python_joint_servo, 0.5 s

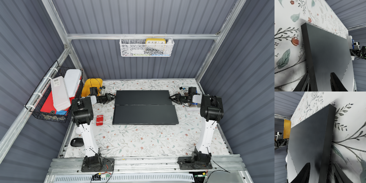R joints -11 131 80 -10 -56 16, 494 -251 26, 42 76 -49, 6 -56 -83, 38. L joints 10 128 80 -9 55 -15, 500 255 42, 46 -75 -48, -10 -58 81, 38. Camera -113 67 887, 63 -2 -78, -2 -100 1
right.servo_j([-0.184, 2.280, 1.391, -0.170, -0.971, 0.271])
right.gripper.move(0.038)
left.servo_j([0.180, 2.232, 1.388, -0.160, 0.953, -0.254])
left.gripper.move(0.038)

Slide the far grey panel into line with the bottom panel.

right.servo_j([-0.186, 2.281, 1.401, -0.159, -0.955, 0.269])
right.gripper.move(0.037)
left.servo_j([0.180, 2.252, 1.384, -0.160, 0.943, -0.264])
left.gripper.move(0.037)
